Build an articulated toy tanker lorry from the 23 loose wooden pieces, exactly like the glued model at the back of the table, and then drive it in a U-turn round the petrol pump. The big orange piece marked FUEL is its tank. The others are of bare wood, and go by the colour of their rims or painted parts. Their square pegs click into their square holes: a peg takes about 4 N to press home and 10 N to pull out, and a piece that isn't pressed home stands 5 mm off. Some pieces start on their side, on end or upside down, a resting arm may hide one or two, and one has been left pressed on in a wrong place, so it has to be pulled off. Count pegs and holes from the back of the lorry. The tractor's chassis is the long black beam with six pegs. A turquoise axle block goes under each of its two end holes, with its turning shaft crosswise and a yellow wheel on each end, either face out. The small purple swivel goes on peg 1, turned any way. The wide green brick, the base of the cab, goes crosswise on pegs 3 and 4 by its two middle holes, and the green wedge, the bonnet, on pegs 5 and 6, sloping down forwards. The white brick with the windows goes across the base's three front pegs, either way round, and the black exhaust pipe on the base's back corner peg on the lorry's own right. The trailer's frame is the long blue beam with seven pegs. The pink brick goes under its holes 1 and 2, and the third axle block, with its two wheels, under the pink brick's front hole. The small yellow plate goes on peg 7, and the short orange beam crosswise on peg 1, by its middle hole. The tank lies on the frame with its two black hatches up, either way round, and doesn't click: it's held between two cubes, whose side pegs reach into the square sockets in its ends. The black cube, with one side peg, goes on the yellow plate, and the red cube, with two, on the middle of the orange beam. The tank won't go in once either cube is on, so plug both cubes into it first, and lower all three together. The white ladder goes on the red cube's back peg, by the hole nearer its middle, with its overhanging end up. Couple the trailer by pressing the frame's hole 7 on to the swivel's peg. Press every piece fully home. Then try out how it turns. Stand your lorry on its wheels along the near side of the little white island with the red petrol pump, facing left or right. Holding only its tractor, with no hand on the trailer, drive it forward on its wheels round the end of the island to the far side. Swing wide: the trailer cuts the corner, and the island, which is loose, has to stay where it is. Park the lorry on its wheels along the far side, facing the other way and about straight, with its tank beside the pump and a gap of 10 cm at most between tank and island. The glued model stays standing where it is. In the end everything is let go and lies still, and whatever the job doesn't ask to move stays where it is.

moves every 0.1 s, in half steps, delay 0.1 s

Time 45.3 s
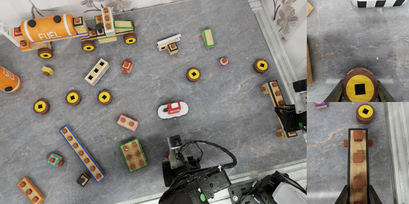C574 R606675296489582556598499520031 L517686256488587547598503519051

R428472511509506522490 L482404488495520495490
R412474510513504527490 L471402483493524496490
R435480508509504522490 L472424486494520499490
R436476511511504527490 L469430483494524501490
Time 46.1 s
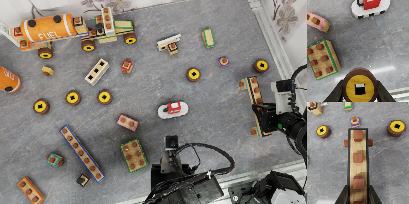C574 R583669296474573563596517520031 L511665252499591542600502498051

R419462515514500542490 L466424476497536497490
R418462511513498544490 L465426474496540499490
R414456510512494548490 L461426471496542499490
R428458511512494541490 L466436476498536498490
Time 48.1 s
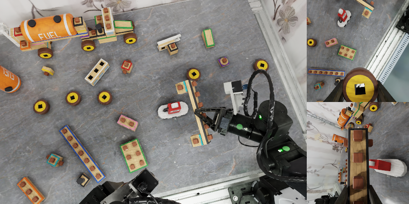C574 R532657289414532539544586526031 L488619237534589531568500426051

R413434465485464542490 L480446479508516490490
R414428463483464539490 L487462483506512491490
R415420459485464540490 L494472489506508491490
R415414457486464538490 L500472492506504491490
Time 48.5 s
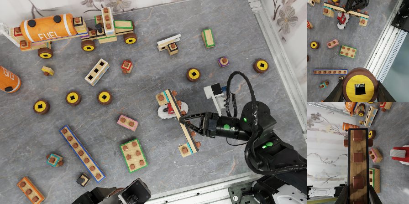C574 R520655282405523519527595516031 L485614235536589529563501422051

R438424472493472531490 L501470496506504489490
R442426467494474527490 L503470497507502487490
R442430465493474525490 L503474497506502489490
R446438466495476523490 L500482498504502491490
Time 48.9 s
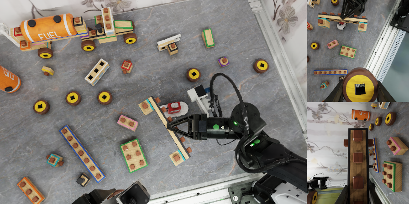C574 R510649276401514504514599508031 L485613235537588530562501421051

R454444468496480520490 L504488501503500495490
R463448474498484518490 L505496503
R465448474499486516490 L505498505
R468452479501488516490 L505500503
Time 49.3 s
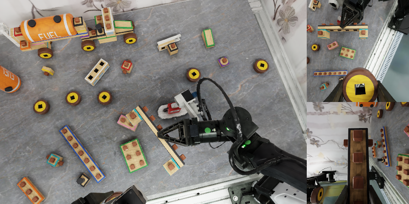C574 R504646270401509494509600502031 L484611234540586531561500421051

R476460487503492513490 L505500503
R477464491503494513490 L503500503
R479464493506494511490
R477464491505494513490
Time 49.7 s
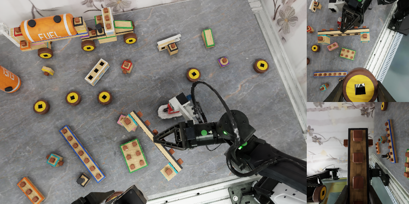C574 R502644266401506489507600498031 L485611234541586531561500421051

R477464491506494511490
R478466489506494511490
R479464491508496512490
R482468496508498512490
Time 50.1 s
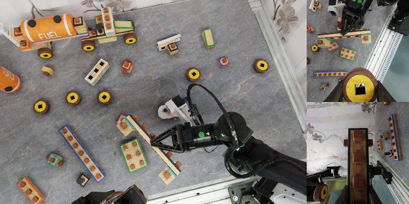C574 R500643264401505486506600497031 L485611235540586531561500421051

R485468503508498512490
R487470505508500512490
R489470506510500510490
R489470506510500510490
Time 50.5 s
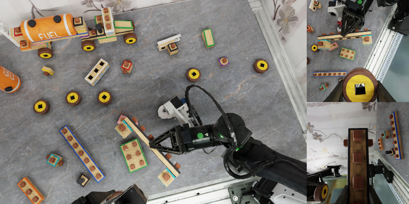C574 R499643263401505485505600496031 L485611235540586531561500421051

R489470506510500510490
R489474504510500510490
R493484503507500508490
R498494502
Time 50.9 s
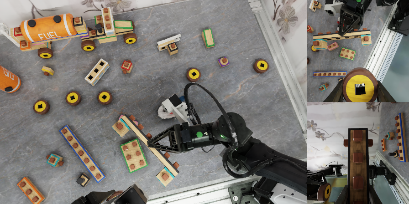C574 R498639264401502484502600499031 L485611235540586531561500421051

hold
L511508504
L523514509
L544524516
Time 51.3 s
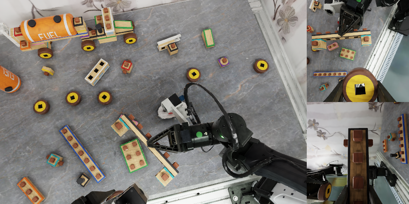C574 R498639264401500484500600501031 L485611235540586531562500421051

L559534521
L567538523
L560532523
L551524521
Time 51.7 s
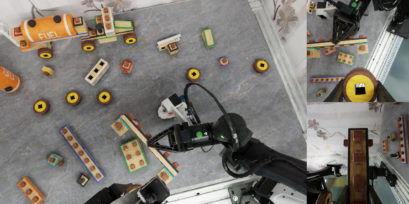C574 R498639264401500485500600501031 L494615238540587530561500421051

L532516513
L523520509
L515524505
L513530505
